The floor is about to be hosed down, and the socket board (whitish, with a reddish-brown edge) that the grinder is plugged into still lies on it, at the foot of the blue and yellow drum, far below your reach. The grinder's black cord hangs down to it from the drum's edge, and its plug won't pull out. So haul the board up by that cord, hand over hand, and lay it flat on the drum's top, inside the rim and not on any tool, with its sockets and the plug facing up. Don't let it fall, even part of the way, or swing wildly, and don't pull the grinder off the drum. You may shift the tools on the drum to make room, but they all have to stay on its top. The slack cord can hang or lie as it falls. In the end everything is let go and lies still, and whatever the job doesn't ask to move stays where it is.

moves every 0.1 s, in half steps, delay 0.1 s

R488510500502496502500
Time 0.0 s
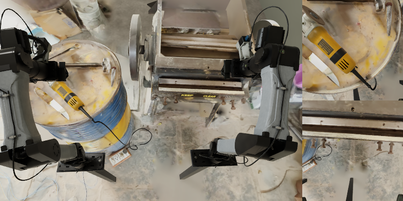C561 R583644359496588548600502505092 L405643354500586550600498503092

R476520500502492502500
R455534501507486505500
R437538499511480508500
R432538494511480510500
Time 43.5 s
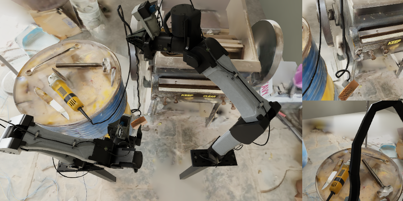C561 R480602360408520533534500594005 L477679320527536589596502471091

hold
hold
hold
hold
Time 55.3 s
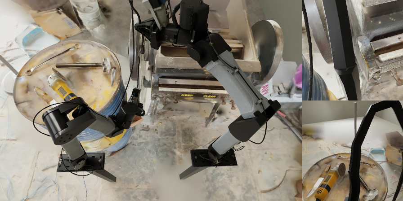C561 R487601373411515542542498591005 L482700365527532591594511468004

R511534550493508495496 L519370519520492477496
R522534568493512495496 L516350516519492479496
R519534565493512495496 L520346517522492473496
R509536548491508493496 L519360519525492469496
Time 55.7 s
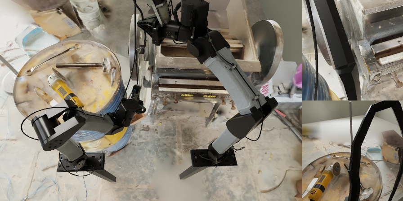C561 R489602379412515545546499589005 L482694365526533591594512468004

R510538552493508495496 L516358515522492473496
R513532548493508495496 L514374512520494477496
R519538561491512495496 L516342513522492473496
R513538550491508493496 L516354513522492473496
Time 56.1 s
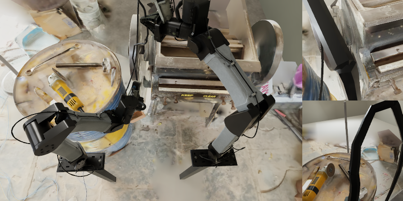C561 R491603384414515548548499588005 L482688366526533591594512469004

R516542559491510493496 L516334513524492471496
R511538546491508495496 L515354510522494473496
R516540557491510495496 L515338508522494473496
R511538546491508495496 L513354506522494473496
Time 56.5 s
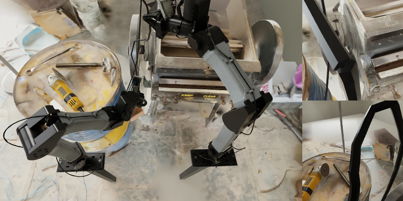C561 R493604389415516551551499586005 L483680367525532591595512470004

R508536540491506495496 L513362506522494471496
R510536542491506495496 L512350504522494473496
R513534548493508495496 L510330503520494475496
R512536544493508495496 L510332503522494473496
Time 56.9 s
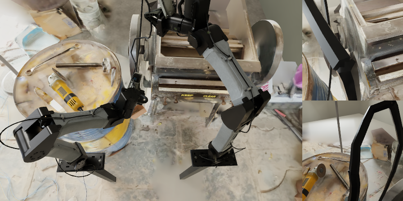C561 R495604393417516553554499584005 L483675367524533592595512471004

R507538535491506495496 L508348503525494469496
R508538540491506495496 L506346499524494473496
R509536538491506495496 L505362497520496477496
R510538540491506495496 L507336497522496473496
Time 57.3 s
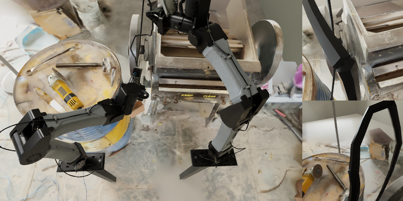C561 R496605396418516555555498583005 L484667368522531592596512473004

R506536531490504497496 L505346497522496473496
R506534531490506497496 L505328497522496471496
R504532529490504497496 L503350492522496473496
R505534533490504497496 L503336492522496473496
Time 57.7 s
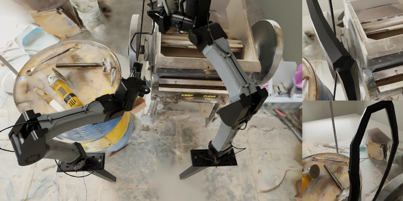C561 R497605398418516556556498583005 L485659369521530593596511474004

R506534531490504497496 L499354490520498475496
R504534527490504497496 L499364490520498475496
R501530520492504497496 L498354488520498475496
R501530520492502497496 L498334488520498477496
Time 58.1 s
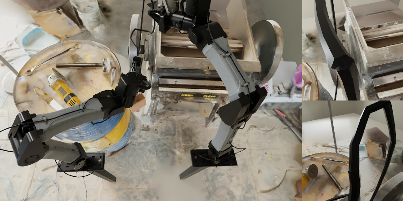C561 R498606399419516557557498582005 L485652369520529593596511476004

R501532520490502497496 L500342488520498475496
R501534520491504495496 L500334488520498475496
R500530516490502497496 L498370486517500478496
R500518512494502497496 L494360487517498478496
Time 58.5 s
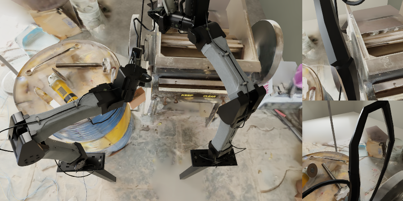C561 R497609401419518556557499582005 L485640370520527594597510477004

R501506506 L485356490515496482496
R499500504 L483352491517496480496
R497502504 L470352498519494479496
R491508505 L453362503517492480496
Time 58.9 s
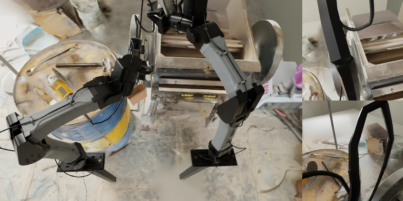C561 R497610402420519556557500582005 L485630370520526594597509477004

R485516506498502498496 L436374511517490482496
R478522509 L423384517519490483496
R476528513 L413402517518490485496
R470530512497502495496 L405408512520492485496
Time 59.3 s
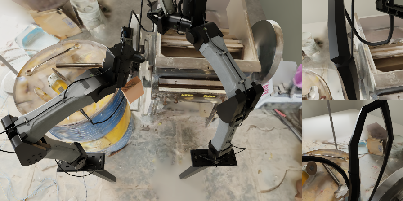C561 R496611403420520556557500582005 L477624374514525596598508483004

R473526506 L417406500522496485496
R473526506 L416410496522496485496
R473524506 L413416497522496485496
R473526506499504496496 L407422502522496485496
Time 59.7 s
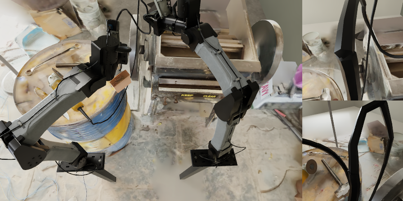C561 R493614404420521556557500582005 L465622380509524597599508489004

R471534508497504495496 L409422501522496487496
R470538510495502495496 L411422499522498487496
R470538512495504495496 L411418501524498487496
R478530511497504495496 L437416489526500488496
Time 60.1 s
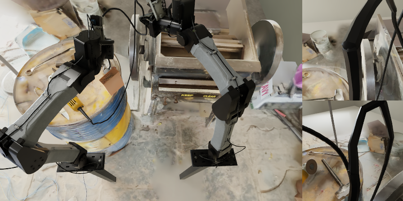C561 R489617404420522555557500582005 L450623386504524597600507495004

R478526509 L439414487528500490496
R478522509 L431410490528498490496
R474528510499504496496 L414408495528494490496
R478534509495504493496 L440408485528496490496
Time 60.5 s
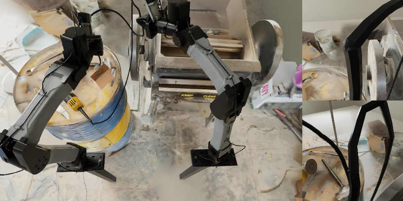C561 R485619405419522555556500583005 L439624391501524597600506498004

R480538515495506493496 L443410488529498492496
R484536516495508493496 L432410494529496492496
R480536515495508493496 L413414501529492492496
R487532516497508495496 L440414493527494494496
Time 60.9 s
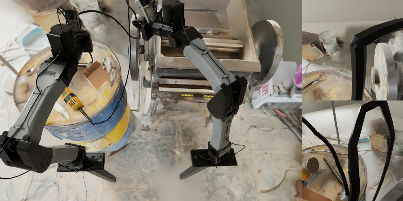C561 R481622405419523553555500584005 L429623394498522598600505501004

R487538520495510493496 L442422497527494494496
R488544525495510493496 L431424502527492496496
R484548524493510493496 L412426507527488496496
R491546523493510493496 L436424499527490496496
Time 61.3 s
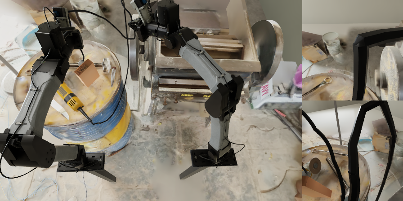C561 R477623404418523552553500585005 L419623398496521598600504503004

R492546525495512491496 L436422497529490496496
R494544527495514491496 L425420499529490496496
R490546527495514491496 L415424502529488496496
R492550529493514491496 L419426500527488498496
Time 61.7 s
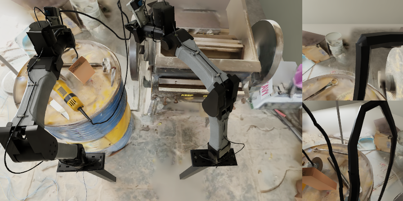C561 R473626404417524550552500585005 L409626402495520598600504505004

R499552532493514491496 L428422495527490498496
R503550533493516491496 L432418492529490498496
R507546531493516491496 L441410489529488498496
R509544532495516491496 L447408486529488498496
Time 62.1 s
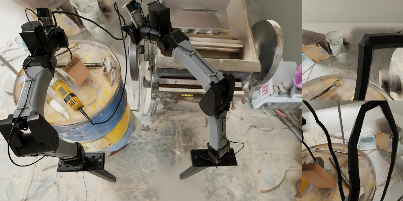C561 R470628404417525550551501586005 L401630406496521598600503504004

R511544532496516489496 L450408484528486500496
R512544530494516489496 L450406484528486500496
R510542530494514489496 L450408484526486500496
R512542528493514491496 L450408484526486500496
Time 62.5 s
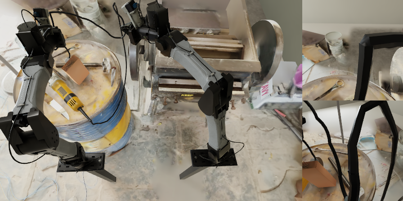C561 R469628405417525550552501585005 L398631407497520598600502503005

R514542528495514491496 L456404483528486500496
R512544526494514489496 L456400483528484500496
R512546526494514489496 L454402483528484502496
R512544526494514489496 L456404483526484502496
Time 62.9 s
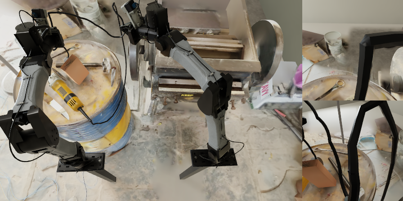C561 R469629405417525550552501586005 L397632407498520598600501502005

R514542526495516491496 L458402482526484502496
R516540527495516491496 L460400480528482500496
R516542527494516489496 L462398480528482500496
R517544525494514489496 L462400480526482500496
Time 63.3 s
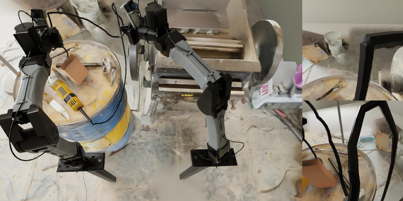C561 R468629405417525550552500585005 L396632408498520598600502502005

R517542525493514491496 L463402478526482500496
R515534522495512493496 L465404479524484500496
R513532518495510493496 L469412479522484499496
R513528518497508493496 L475426480518486501496
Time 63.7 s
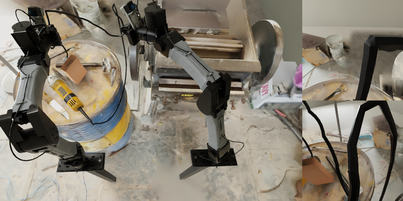C561 R468631406419527552554500584005 L394628408497516599600502503005

R515524518497508495496 L479442481516488500496
R517524521497508495496 L483454481512488500496
R519526521497508495496 L482462483510490499496
R519526521495508493496 L486468486508492499496
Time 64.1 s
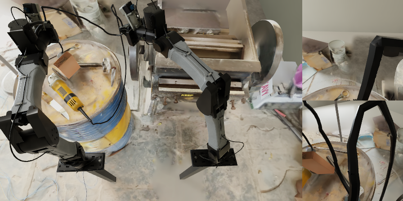C561 R467630405418526552554500584005 L393624407494512599600502505005

R521528521495510493496 L488472488506492499496
R521524523497510495496 L488472488506492499496
R521524523497510495496 L488472488506492499496
R521526523495510493496 L488474488506492501496
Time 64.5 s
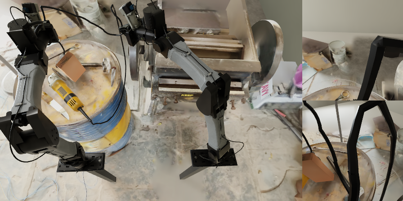C561 R467630405418526552553500585005 L393624407494512599600501506005

R523528522495510493496 L488474488506492501496
R521524523497510493496 L488474488506492501496
R521524523495510493496 L488474488506494501496
R521524523497510495496 L488474488506494501496
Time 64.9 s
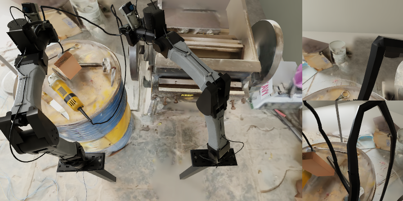C561 R467630405418526552553500585005 L393623407494512599600501506005

R523524524497510495496 L490474488506494501496
R523524524495510493496 L490474488506494501496
R523526524495510493496 L490474488506494501496
R523522524497510495496 L492474489506494501496
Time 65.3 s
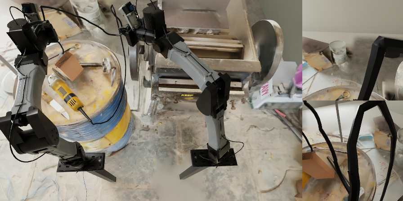C561 R467631405418526551553500585005 L392623407494512599600501506005

R523522524497510495496 L492474489506494501496
R523524524497510493496 L492474489506494501496
R523524524495510493496 L492474489506494501496
R523522524497510495496 L492474489506494501496
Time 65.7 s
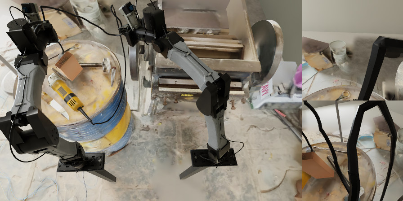C561 R467631405418526551553500585005 L392623407493512599600501507005

R523522524497510495496 L492474489506494501496
R523522524497510495496 L492474489506494501496
R523526524495510493496 L492474489506494501496
R523524524495510493496 L492474489506494501496
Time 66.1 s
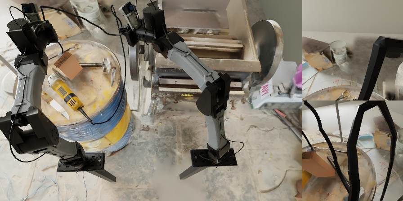C561 R467631405418526551553500585005 L392623407493512599600501507005

R523522524497510495496 L492474489506494501496
R523522524497510495496 L492474489506494501496
R523522524497510495496 L494474489506496501496
R523524524495510493496 L494474489506496501496
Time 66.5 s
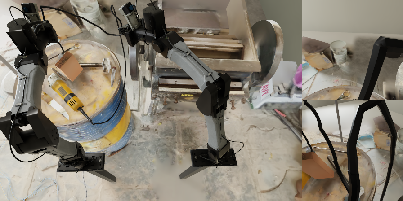C561 R467631405418526551553500585005 L392623407493512599600501507005

R523524524495510493496 L494474489506496501496
R523522524497510495496 L494476489506496501496
R523522526497510495496 L493478491506496501496
R525522524497510495496 L493478491506496501496
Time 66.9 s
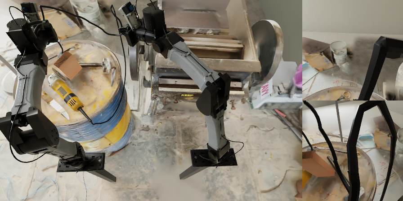C561 R467631405418526551553500585005 L392623407493511599600501507005

R525524524497510493496 L493480491504496501496
R525524524495510493496 L493480491504496501496
R525524524497510493496 L493480491506496499496
R524522526497510495496 L493480491504496499496
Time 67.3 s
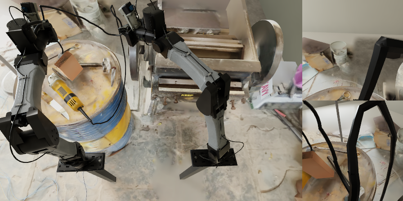C561 R467631405418526551553500585005 L392623407493511599600501507005

R523522524497510495496 L493482491504496501496
R524522526497510495496 L493480491504496501496
R525524524495510493496 L493482491504496501496
R525524524495510493496 L493482491504496501496
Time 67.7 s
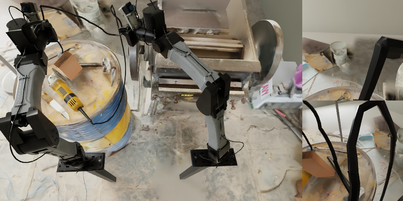C561 R467631405418526551553500585005 L392622407493511599600501507005

R523522526497510495496 L493482491504496501496
R524522526497510495496 L493482491504496501496
R525522524497510495496 L493482493504496501496
R525524524497510493496 L493484493504496501496
R515514518497510495496 L493482493504496501496
R508504513500508500496 L493484493504496501496
R493484505503508505496 L493484493504496501496
R482470495505506509496 L495484493
R473458488506504511496 L501486494
R470444485508502513496 L507494497
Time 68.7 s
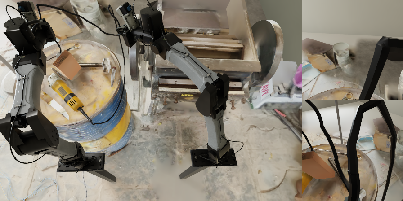C561 R464629403418524552554499584005 L390620405489509599599501511005

R474448486508502513496 L514506504
R478452485506500513496 L517518509496508501496
R484460485504498511496 L521524511494510501496
R486462486505494509496 L521524511494510501496
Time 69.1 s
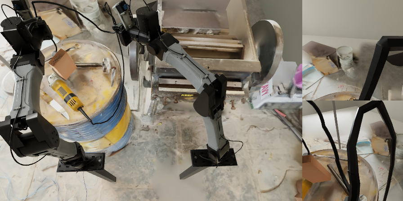C561 R461626403419521555556499583005 L388617404486506599599501514005

R486462484505494509496 L519522511494510501496
R487462482505492509496 L519522511494510501496
R489464480505492509496 L519522511494508501496
R487464480505492509496 L515522510494506501496
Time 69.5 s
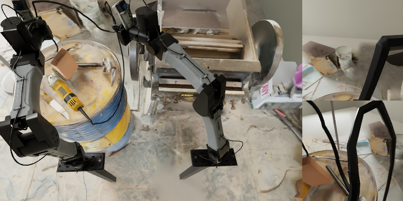C561 R461626404420521556557499582005 L389617404487506599599501513005

R489466480505492509496 L513522508494506501496
R489468480505492507496 L509522507494504501496
R490476482503492505496 L509520507496504499496
R492482485501494504496 L507520507496504499496
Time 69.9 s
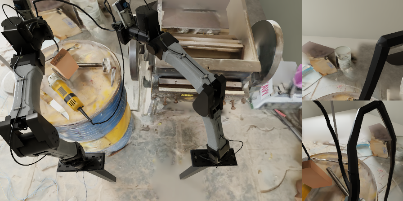C561 R461624403419518556557499582005 L390617404488506599599501512005

R496488489502494502496 L505520507
R497494492 L503520507
R497494493 L501518504
R499494496 L502514502
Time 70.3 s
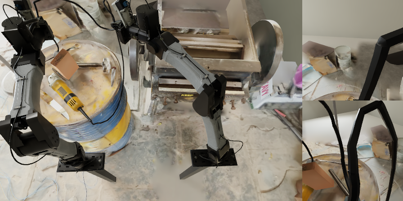C561 R461623403418518555556500583005 L390618405488507599599501512005

R499494496 L502510502
R500494498 L500504502
R500494498
R500494498
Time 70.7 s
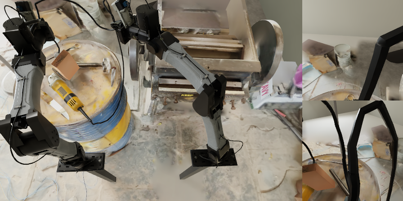C561 R460623402418518554555500583005 L390620405489508599599501511005

R500494498
R500494498
R500496498
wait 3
R500506498 L500506502
R502514498 L499514504
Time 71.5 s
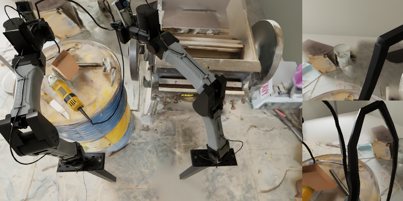C561 R460622402418517554555500583005 L390620405489508599599501511005

R504540499496502497496 L501538508
R508568497493502493496 L500558512
R513576496493502493496 L506572513496498501496
R517574494495502493496 L512576512
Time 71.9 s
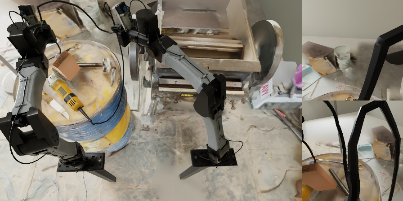C561 R460628403418517554555500583005 L390624406489506599599501511005

R525566494495502495496 L525568508499498506496
R529558494497502495496 L532558503503496508496
R533540495 L543552496504496513496
R535528495499502496496 L548546489504494515496
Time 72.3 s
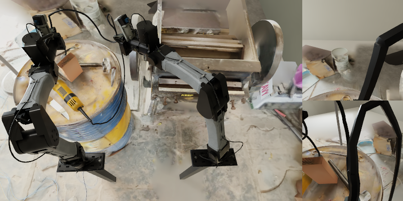C561 R461640402418520554555500583005 L396633408492501600600504508005

R540522500 L551542483502492516496
R544518500 L552540477501492518496
R544520500501502496496 L551538469503492519496
R543524498 L549542467503492521496
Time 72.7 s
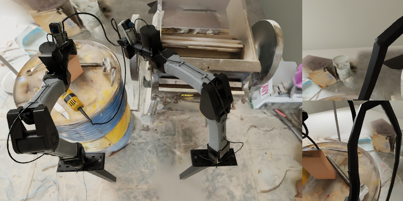C561 R464644402419521555556501583005 L406637407492493599599512508005

R539524498 L548550465503492523496
R539526498498498498496 L546554462503492523496
R539528498 L544558460500492524496
R539526496 L542558462498492524496
